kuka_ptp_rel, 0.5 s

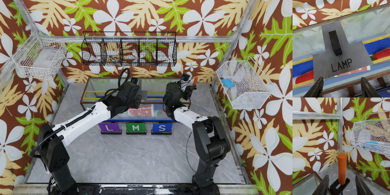R joints 19 104 66 38 67 0, 480 -301 282, 67 -75 0, -75 -67 0, 43. L joints -42 104 94 -33 -24 -13, 414 12 250, 76 -17 -63, -29 -95 -9, 56. Camera -118 -54 895, 63 0 -77, -1 -100 0

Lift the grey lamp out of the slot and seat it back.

R: GRIP(43.2)
L: PTP_REL {A1 -0.62, A2 4.59, A3 5.04, A4 0.37, A5 -5.75, A6 -5.65}
L: GRIP(56.0)
